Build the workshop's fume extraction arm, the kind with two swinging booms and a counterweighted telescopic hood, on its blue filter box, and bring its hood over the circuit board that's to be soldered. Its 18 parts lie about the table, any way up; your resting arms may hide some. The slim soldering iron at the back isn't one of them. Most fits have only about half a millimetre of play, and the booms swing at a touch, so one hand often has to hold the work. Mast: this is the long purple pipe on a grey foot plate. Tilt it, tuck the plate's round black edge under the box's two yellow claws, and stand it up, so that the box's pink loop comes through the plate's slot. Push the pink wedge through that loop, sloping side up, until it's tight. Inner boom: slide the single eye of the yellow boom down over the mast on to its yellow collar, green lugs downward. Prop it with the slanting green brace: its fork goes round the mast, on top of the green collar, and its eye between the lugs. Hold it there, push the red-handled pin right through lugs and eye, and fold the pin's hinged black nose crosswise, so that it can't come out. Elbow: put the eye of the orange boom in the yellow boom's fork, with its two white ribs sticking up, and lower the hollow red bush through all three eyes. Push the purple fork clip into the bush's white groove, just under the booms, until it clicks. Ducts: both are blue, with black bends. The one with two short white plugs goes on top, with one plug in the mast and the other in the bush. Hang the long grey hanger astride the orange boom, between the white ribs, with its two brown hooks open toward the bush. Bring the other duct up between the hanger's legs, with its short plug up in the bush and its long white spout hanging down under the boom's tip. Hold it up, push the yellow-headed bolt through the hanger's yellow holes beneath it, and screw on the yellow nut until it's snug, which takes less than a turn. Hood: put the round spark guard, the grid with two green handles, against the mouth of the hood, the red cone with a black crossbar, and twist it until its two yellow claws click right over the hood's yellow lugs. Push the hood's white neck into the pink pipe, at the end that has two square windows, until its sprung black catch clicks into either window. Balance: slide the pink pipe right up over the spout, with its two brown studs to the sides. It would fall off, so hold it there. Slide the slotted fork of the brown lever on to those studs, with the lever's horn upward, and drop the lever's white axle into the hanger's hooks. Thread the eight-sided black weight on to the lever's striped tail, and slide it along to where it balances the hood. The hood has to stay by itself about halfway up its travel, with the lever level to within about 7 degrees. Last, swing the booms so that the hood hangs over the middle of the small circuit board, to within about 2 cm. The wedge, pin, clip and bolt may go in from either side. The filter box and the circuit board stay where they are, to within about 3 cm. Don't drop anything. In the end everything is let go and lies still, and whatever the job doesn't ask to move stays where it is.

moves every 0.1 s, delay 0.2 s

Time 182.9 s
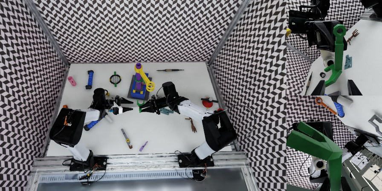C561 R496689332405523479531565430016 L486695340600506497494567426035

L501500494501504499500
L500501495500503499500
L500501496
L500501498
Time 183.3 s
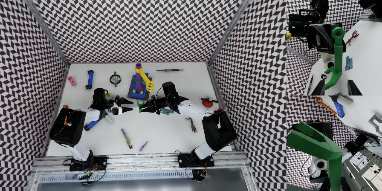C561 R496689332405523478531565431016 L487694339600505495493569428035

hold
hold
hold
hold
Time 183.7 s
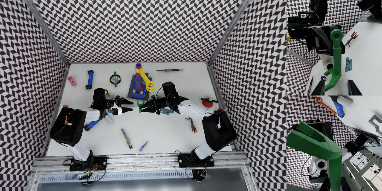C561 R496689332405523478531565431016 L487694339600504493492570429035

L500502499
L500502499
hold
hold
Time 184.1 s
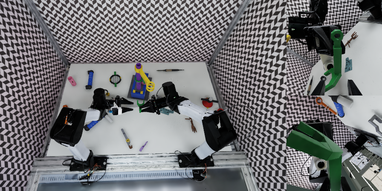C561 R496689332405523478531565431016 L487694339600504493492569428035

hold
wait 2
L504501500500499499500
L508501500500498498500
L511501500500496497500
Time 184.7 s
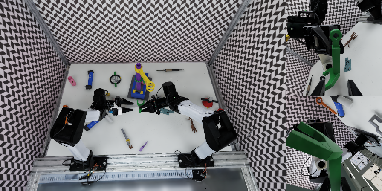C561 R496689332405523478531565431016 L487694338600504493492569428035

L512498503501495496500
L512495505502494496500
L512493506503494495500
L512492505503495496500
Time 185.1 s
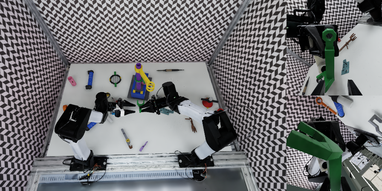C561 R496689332405523478531565431016 L490697337600502493493567426035

L512493505502495497500
L508493506502496498500
L507495506502496499500
L507496507501496499500
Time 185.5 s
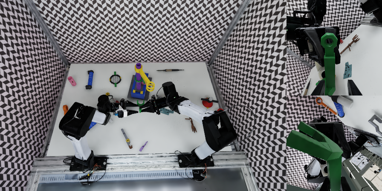C561 R496689332405523479531565431016 L494696336600499494496568426035

L508496507501497499500
L509496507501497499500
L509495508502497499500
L509494509503497499500
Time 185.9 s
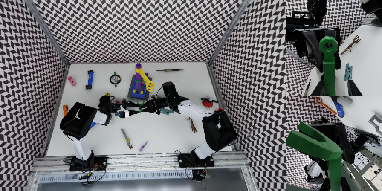C561 R496689332405523479531565431016 L496696336600499495497567426035

L507494509503497499500
L504495509502497499500
L502496509502497500500
L502496509502497500500
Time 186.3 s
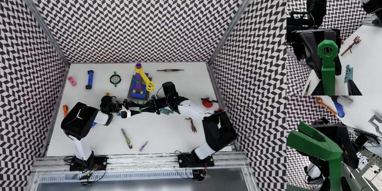C561 R496689332405523479531565431016 L498696336600499495497568426035

L502496509502497500500
L502495508503497499500
L501495507503498499500
L501496504
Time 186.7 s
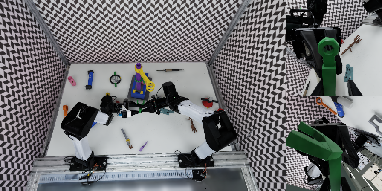C561 R496689332405523479531565431016 L499696337600499496498567426035

L500497502
hold
hold
L500499500500500500466
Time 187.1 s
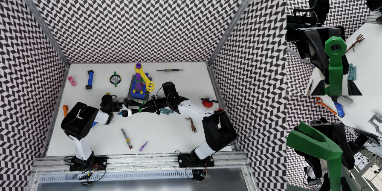C561 R496689332405523479531565431016 L499695338600499498499569427035

L500499500500500500466
L500499500500500500487
L500499500500500500487
L500499500500500500487
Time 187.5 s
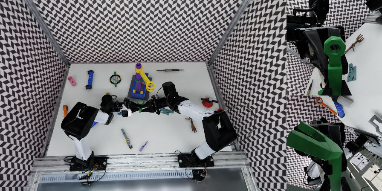C561 R496689332405523479531565431016 L499695338600499497499569427014

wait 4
R500500500500500500514
R500501500500500500514
R500501500500500500512
L500498500
L500497500
L500497500
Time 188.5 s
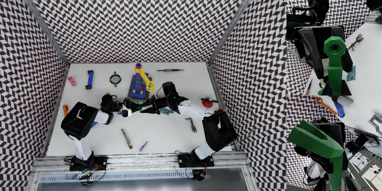C561 R496689332405523479531565431029 L499696338600500498499568427014

L500497500
L500498500
hold
hold
hold
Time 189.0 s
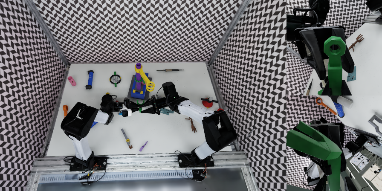C561 R496689332405523479531565431029 L499695338600499498499568427014

R504499502
R508498503
R508498503
R509496502
R510494503
R510492503500500501500
R511490503
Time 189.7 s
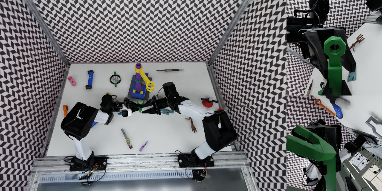C561 R498690332405524479532564430029 L499695338600499497499569427014

R510489503
R510488503
R507488503
R504488502
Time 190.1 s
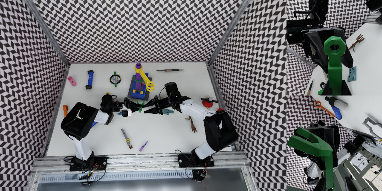C561 R501691332405525479532563430029 L499695338600499497499569427014

R502488502
R502488502
R502488503502499503500
R502488503502499503500
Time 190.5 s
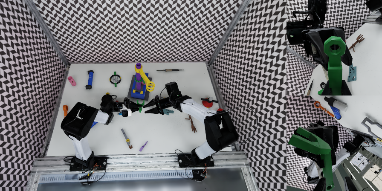C561 R502691332406525479533563429029 L499695338600499497499569428014

R501489503
R501493501
R500497500
hold
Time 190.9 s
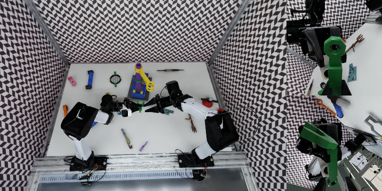C561 R502688333405523479532565431029 L499695338600499497499569428014

hold
hold
L493500501496495501490
L485499501493491501490
L477497500488486503490
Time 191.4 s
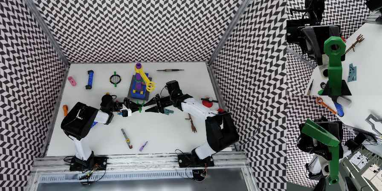C561 R502687333405523478531565431029 L499695338600499498499569428014

L471496501484483504490
L470497504481481504490
L471500506478480504490
L471506507476479505490
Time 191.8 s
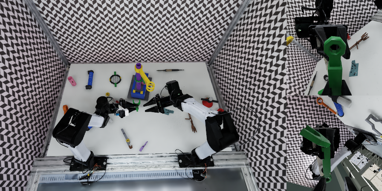C561 R502687333405523478531565431029 L493691338599500510508565424014

L470508507474479505490
L470510507474479505490
L469513507473479505490
L469517507472479505490
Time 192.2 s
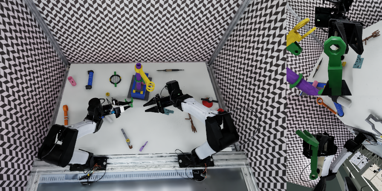C561 R502687333405523478531565431029 L484685339595504530524554419014

L469519506472479505490
L469519504472479505490
L468518504472479505490
L468514504473479505490
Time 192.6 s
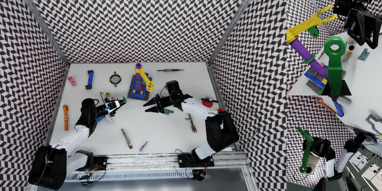C561 R502687333405523478531565431029 L474683341586513549540540418014

L468509504475479504490
L467508502476479504490
L467508500476479504490
L467508499476479504490
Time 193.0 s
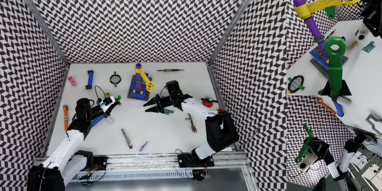C561 R502687333405523478531565431029 L465683342574526562556525422014

L467507498476479503490
L466507498476478503490
L466506497477478503490
L466504497477478503490
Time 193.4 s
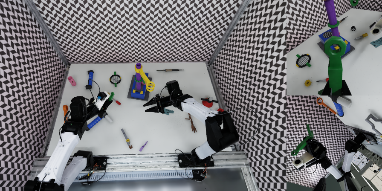C561 R502687333405523478531565431029 L455681342559540570572514431014

L466503497478478503490
L466503499478479503490
L467507500477479503490
L466508501477478503490
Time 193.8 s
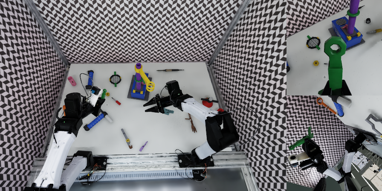C561 R502687333405523478531565431029 L447679342545552573583506445014

L467507500478478503490
L466505500478478503490
L466504500479478503490
L476506498484484502490
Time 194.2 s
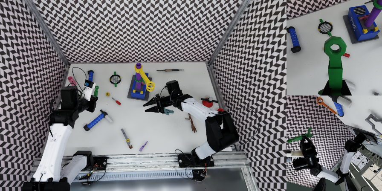C561 R502687333405523478531565431029 L437677344528566569593499463014

L478508496485486502490
L479507495485487502490
L478504498486486502490
L485504497489490501490
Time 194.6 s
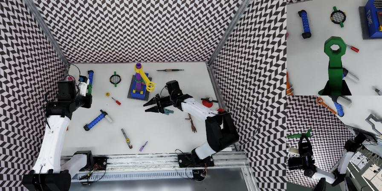C561 R502687333405523478531565431029 L428676344513578562598497482014

L488505494490491501490
L489505493490492501490
L488504495491492501490
L488504495491492501490
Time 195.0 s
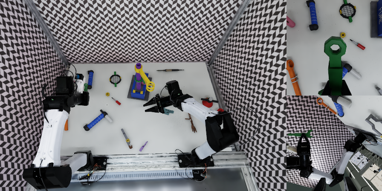C561 R502687333405523479531565431029 L424675344507583556600498492014

L488504495491492501490
L488503495491492501490
L490504496493494500490
L493505496494496500490
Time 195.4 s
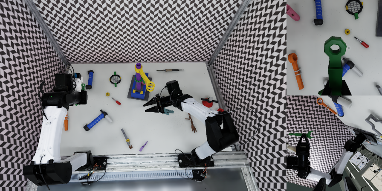C561 R502687333405523479531565431029 L421675343502586551600498499014

L496506496495497500490
L498505498496498500490
L498505499497499500490
L499504500497499499490
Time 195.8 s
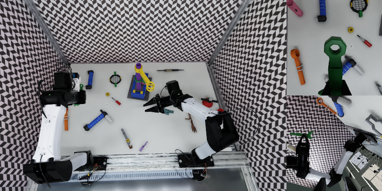C561 R502687333405523479531565431029 L419675342500587549600499502014

L499504500
L499502500
hold
hold
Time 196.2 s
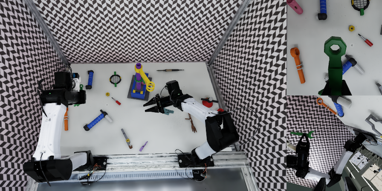C561 R502687333405523479531565431029 L419676342500589547600499503014

hold
R496504490504498497507
R492507480508496495507
R487511469514493492500
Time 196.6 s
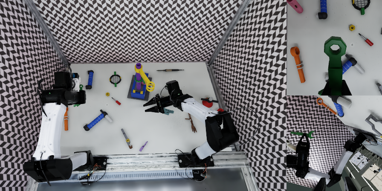C561 R502688333405523479531565431030 L419676342500589546600499504014

R484513459519490491500
R485516457522489489500
R487520461523489488500
R488523468523490487500
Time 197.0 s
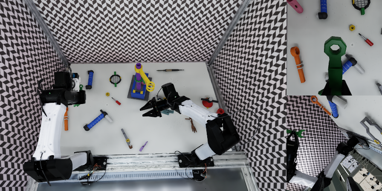C561 R497690326408532476540572443035 L419676342500589546600499504014

R489525473523490487500
R490524478524490487500
R490521483524490487500
R489519489525490487500
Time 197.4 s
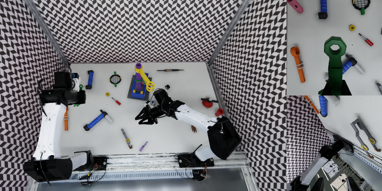C561 R491695316415546474553578466035 L419676342500589546600499504014

R487517495526489487500
R486518501526489487500
R487521504525489487500
R488522509525490486500
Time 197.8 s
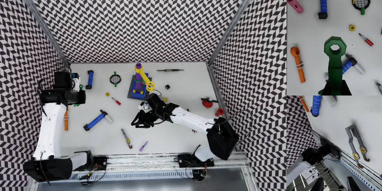C561 R486700312423560478563577491035 L419676342500589546600499504014

R488521512525489486500
R488520517525489487500
R489520520525488487500
R490520524525488486500
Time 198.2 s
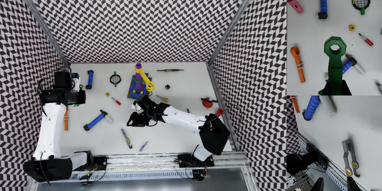C561 R480705315432572486570569516035 L419676342500589546600499504014

R489520527525488485500
R489519532525487485500
R490519535525487485500
R496515524518490488500
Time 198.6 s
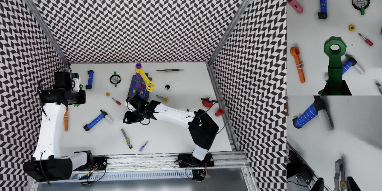C561 R474711323441580498574555539035 L419676342500589546600498504014

R498514525517491489500
R498514528517491488500
R495512529515491490500
R495513533515491489500
